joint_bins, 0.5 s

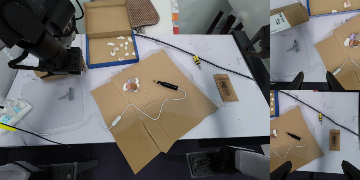R joints -13 77 99 -84 -6 -11, 276 -351 316, 47 2 -88, 1 -100 -2, 92. L joints -27 93 91 -74 -5 -24, 312 175 205, 25 -1 -97, -3 -100 0, 42. Camera 61 7 564, 42 -6 -90, -7 -100 3

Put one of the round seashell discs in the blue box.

128 128 128 128 128 128 255 109 161 148 130 129 109 114
